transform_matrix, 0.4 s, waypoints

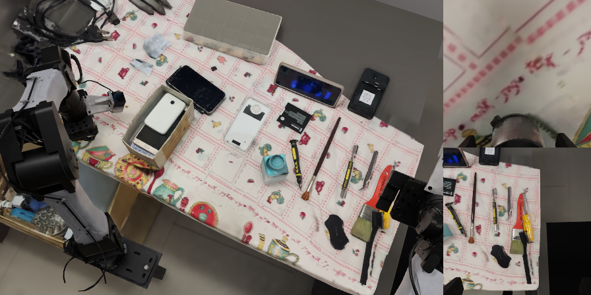R 275 -281 315, 49 -3 -87, -3 -100 2, 95. L 251 427 19, -1 -1 -100, -74 -67 2, 64. Camera 1 -38 1026, 31 13 -94, 38 -92 0
right matrix: 0.871 -0.030 0.490 0.275 -0.018 -0.999 -0.028 -0.281 0.490 0.016 -0.871 0.315; gripper: 0.095
left matrix: 0.673 -0.739 -0.015 0.251 -0.739 -0.673 -0.012 0.427 -0.001 0.019 -1.000 0.019; gripper: 0.064

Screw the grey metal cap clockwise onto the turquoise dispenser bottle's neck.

left matrix: 0.674 -0.738 -0.014 0.251 -0.738 -0.674 -0.012 0.426 0.000 0.018 -1.000 0.016
